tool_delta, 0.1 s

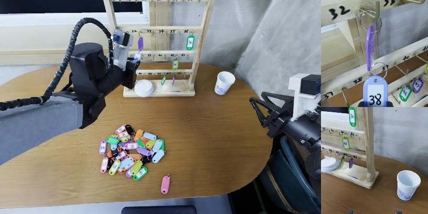R 261 329 252, -43 18 88, 90 1 44, 38. L -78 341 403, 43 26 87, 89 7 -46, 21. Camera 548, 1 83 56, 100 -1 0

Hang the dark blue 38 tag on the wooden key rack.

R500500500500500500501 L484502506498495500496
